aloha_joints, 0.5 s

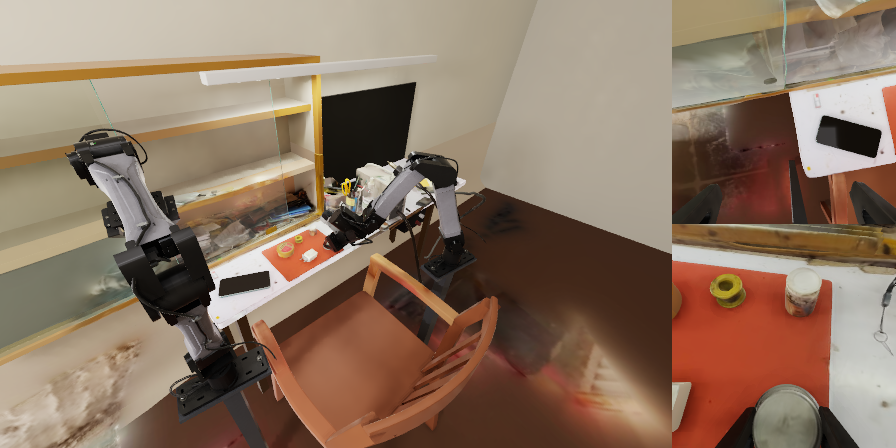R joints 58 110 55 7 30 27, 304 -67 25, 72 22 -66, 31 -95 2, 44. L joints 12 76 99 -84 6 10, 273 444 307, 48 0 -88, 0 -100 0, 90. Camera -402 326 689, 70 -42 -58, -51 -86 0
[0.205, 1.324, 1.727, -1.471, 0.103, 0.180, 0.97, 1.010, 1.928, 0.964, 0.118, 0.520, 0.476, 0.48]

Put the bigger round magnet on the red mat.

[0.205, 1.324, 1.727, -1.471, 0.103, 0.180, 0.98, 1.012, 1.931, 0.967, 0.134, 0.518, 0.480, 0.37]
